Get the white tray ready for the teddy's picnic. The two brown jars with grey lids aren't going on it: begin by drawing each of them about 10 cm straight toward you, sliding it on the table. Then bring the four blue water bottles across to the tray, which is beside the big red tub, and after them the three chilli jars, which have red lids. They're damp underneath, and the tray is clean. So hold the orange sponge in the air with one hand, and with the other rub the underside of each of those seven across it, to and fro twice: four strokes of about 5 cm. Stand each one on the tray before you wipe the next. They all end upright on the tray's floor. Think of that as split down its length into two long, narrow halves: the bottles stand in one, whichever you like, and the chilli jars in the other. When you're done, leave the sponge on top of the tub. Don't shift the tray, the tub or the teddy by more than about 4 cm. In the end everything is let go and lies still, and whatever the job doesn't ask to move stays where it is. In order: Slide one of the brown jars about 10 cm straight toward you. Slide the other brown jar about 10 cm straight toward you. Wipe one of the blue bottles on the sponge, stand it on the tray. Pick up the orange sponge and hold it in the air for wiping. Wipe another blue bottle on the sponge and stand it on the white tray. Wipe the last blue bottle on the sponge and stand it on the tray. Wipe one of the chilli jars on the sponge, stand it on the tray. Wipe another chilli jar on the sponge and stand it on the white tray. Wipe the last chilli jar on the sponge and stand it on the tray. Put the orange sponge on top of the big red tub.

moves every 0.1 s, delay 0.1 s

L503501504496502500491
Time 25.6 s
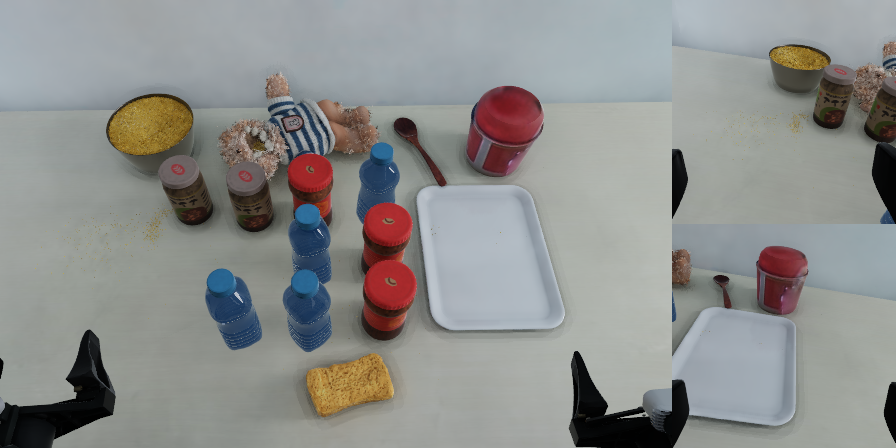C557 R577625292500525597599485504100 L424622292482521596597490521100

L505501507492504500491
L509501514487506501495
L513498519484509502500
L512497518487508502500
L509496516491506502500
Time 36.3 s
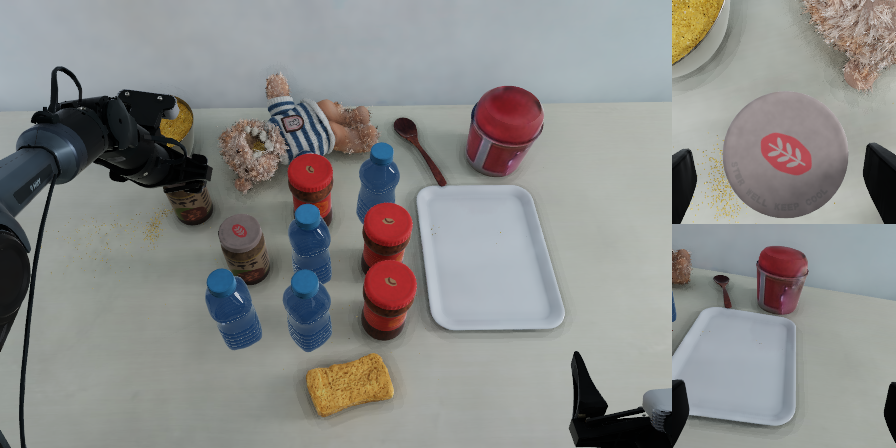C557 R577625292500525597599485504100 L438648369509588546598500482090

L503502504
L503499502
L503498501
L503499500
L503499500
L503499500
L502499500
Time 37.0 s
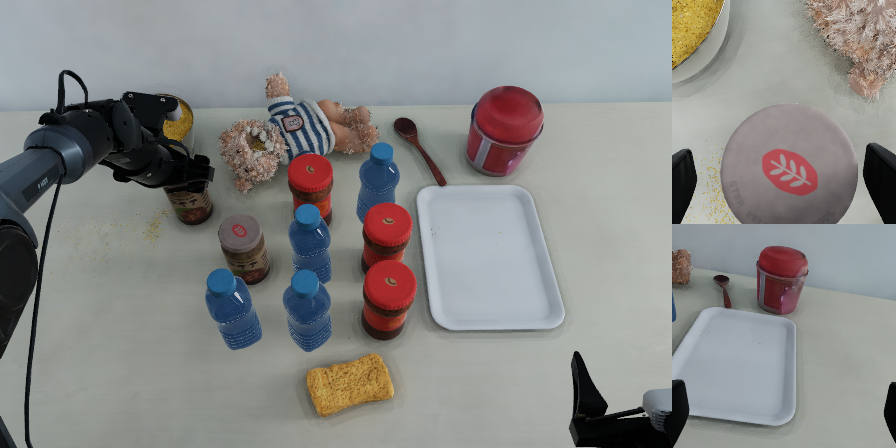C557 R577625292500525597599485504100 L438650370509588547598500482090

hold
hold
hold
L500500500501500500460
L500500500501500500460
L500500500500500500460
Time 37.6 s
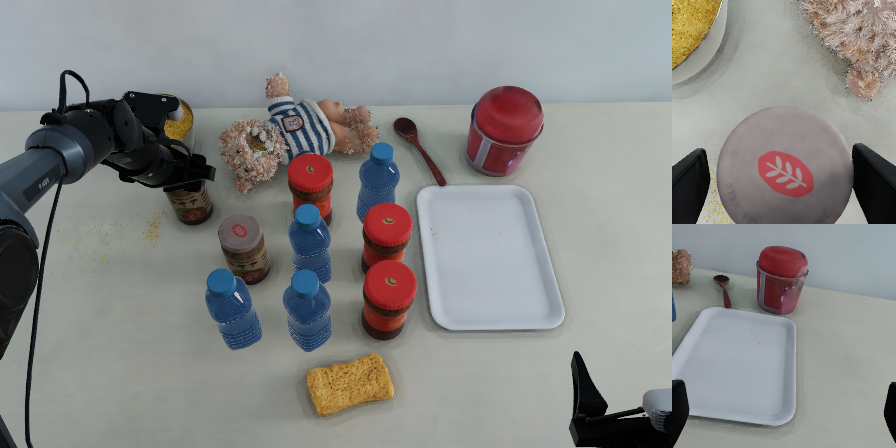C557 R577625292500525597599485504100 L439650370509588547598500482068

L500501498499500501460
L500501498499500501460
L500501499500500500460
L500501489
L499502480
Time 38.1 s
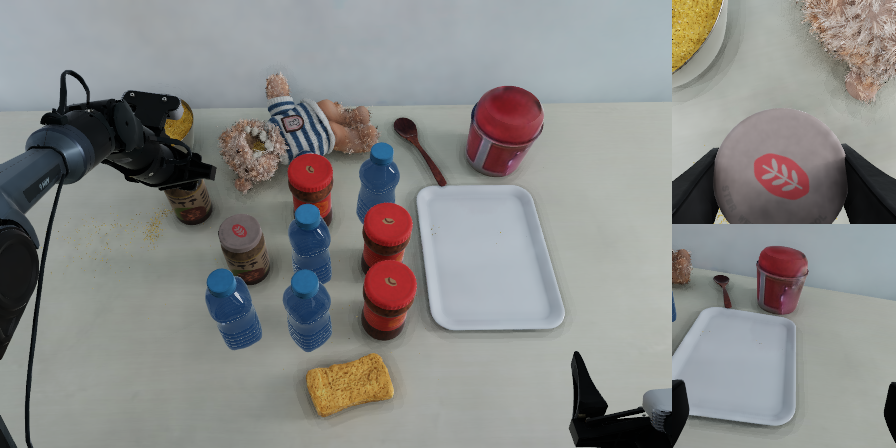C557 R577625292500525597599485504100 L439650370509587548598500482060

L500503465
L500504456
L501504452499500500490
L501505451
L501504459
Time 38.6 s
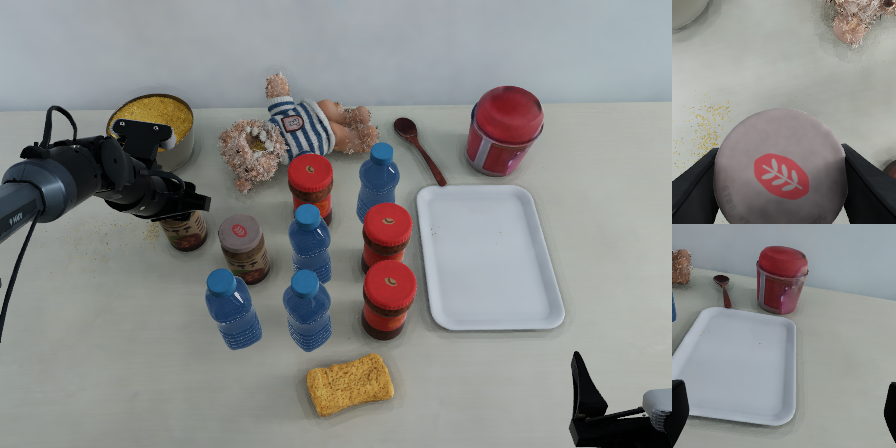C557 R577625292500525597599485504100 L439649355508587548598500482060

L501504466
L501503480
L500503490
L500503496
L500502497
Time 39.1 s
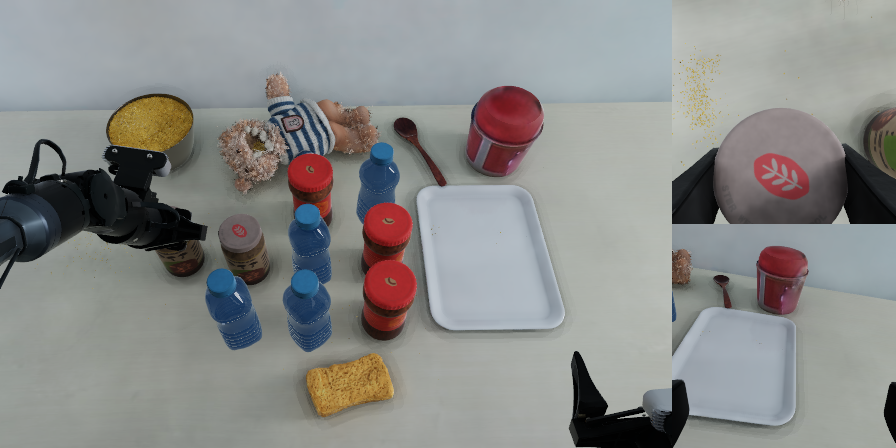C557 R577625292500525597599485504100 L439649346508587548598500482060

L500503497
L500503497
L500502497
L500502497
L500502497
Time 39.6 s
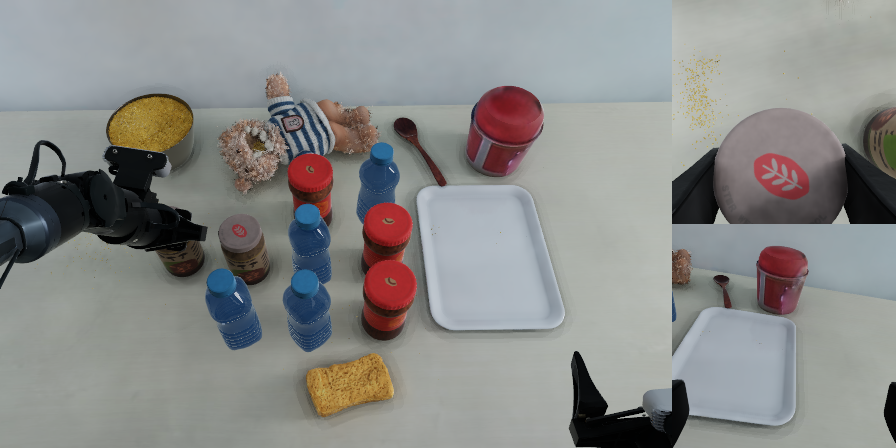C557 R577625292500525597599485504100 L439649346509587549598500482060

L500502498
L500502498
L500502498
L500502498
L500502499
L500502499
L500502499
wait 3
R496500501498498501466 L500501499499500500531
R493500502496496501466 L500500499499500500531
R486499503493492502480 L499490495499501501525
R480497505490490503500 L498477494501503502506
R476495506489489504500 L497468483501509506500
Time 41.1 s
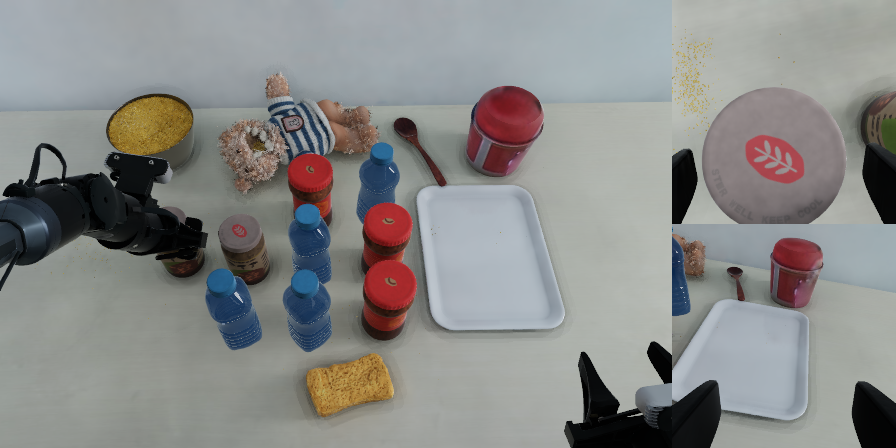C557 R573626292493531595598486511067 L440650343509589545598499481090

R475496507488488503500 L496464473500516510500
R478496506490490503500 L498471461497524517500
R482497505492492502500 L501478454494530522500
R484497505493494502500 L505485450496534523500
R485497505493494502500 L508489450499536521500
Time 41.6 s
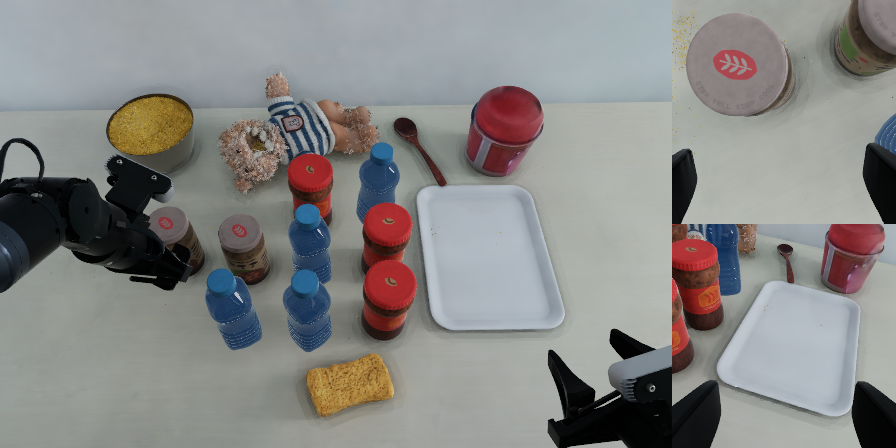C557 R565625293479544587595490528067 L440641327505593537588513454090

R478497506490492502500 L519497453511532508500
R471497508488489501500 L530504455519528496500
R460497510485486499500 L532506465522508484500
R452497511484484498500 L531504475521490476500
R448497512484485497500 L526500485514477472500
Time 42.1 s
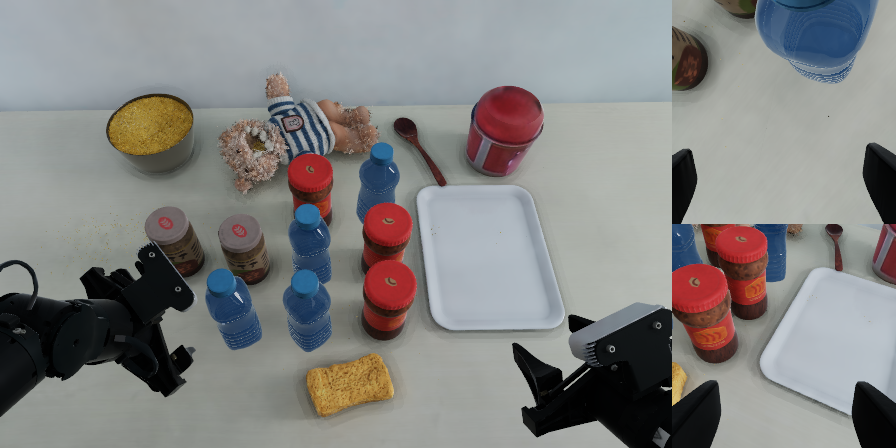C557 R553624296466556575590496544067 L449644304516588544567524429090

R447498513485486496500 L523498489508472471500
R447499513487488495500 L522496492503473471500
R447500513488489494500 L522496494501475472500
R447500513490491495500 L523496495500480474500
R447501513491492495500 L525496496499482474500
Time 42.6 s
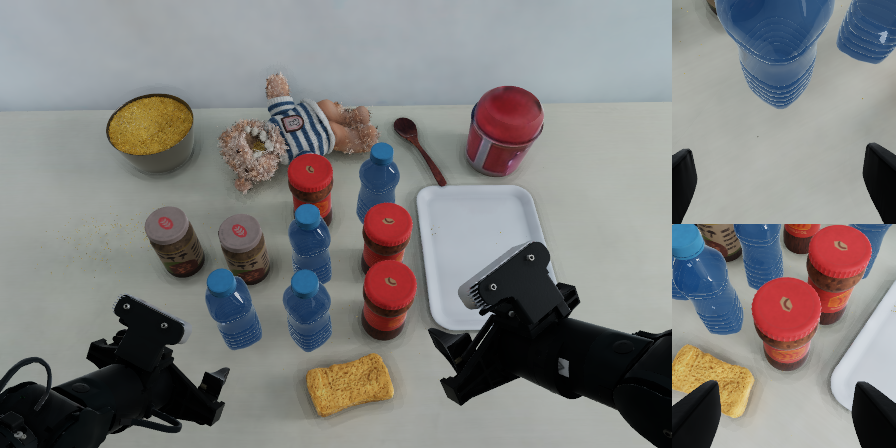C557 R530623300457571555579501561067 L457648296526579555591498459090

R448501514493492495500 L524496497500487478500
R448500514494493495500 L523495499501491481500
R450500513496494495500 L524495500501496484500
R451501513498494496500 L524496500501499486500
R459503512499496497500 L531500498503510490500
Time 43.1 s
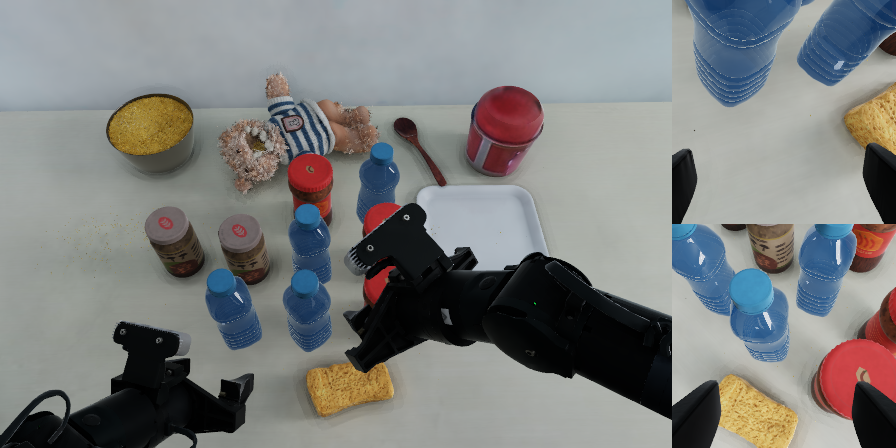C557 R507623306455578543571502570067 L465649293537573557593474473090

R465505511500497497500 L538505496505520492500
R476507509500498497500 L541507495510531496500
R484509508 L543507492513539499500
R492507505 L539506494518541501500
R496505503 L535505496521541500500
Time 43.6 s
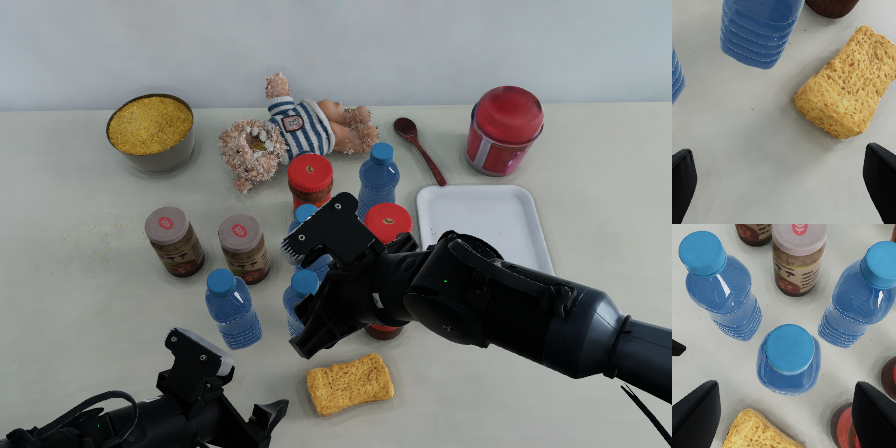C557 R495625309456579541568500573067 L477656289555570545578475443090

R498502502 L531503499523538499500
R499501502 L529501501524535497500
R498501502 L525499504521526497500
R498501502 L522497508517518496500
R499500502 L516494510511510496500
